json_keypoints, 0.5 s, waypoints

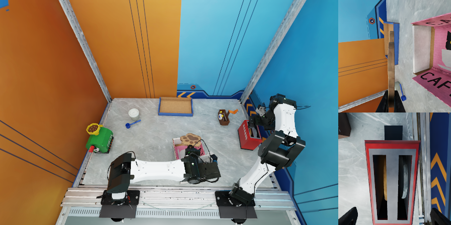R 348 -485 174, 13 -2 -99, -16 -99 0, 92. L 196 -65 215, 91 -4 -42, -42 1 -91, 7. Camera -123 40 882, 64 1 -77, 1 -100 0
{"right": {"points": [331.8, -481.7, 293.1, 356.3, -429.3, 173.9, 338.8, -540.0, 174.4]}, "left": {"points": [87.7, -60.0, 266.1, 190.6, -64.9, 202.9, 202.1, -65.1, 227.7]}}

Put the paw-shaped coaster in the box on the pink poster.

{"right": {"points": [331.8, -481.7, 293.1, 356.3, -428.9, 173.9, 338.7, -540.5, 174.4]}, "left": {"points": [121.0, -61.6, 213.6, 197.9, -65.5, 121.0, 212.1, -66.2, 135.0]}}
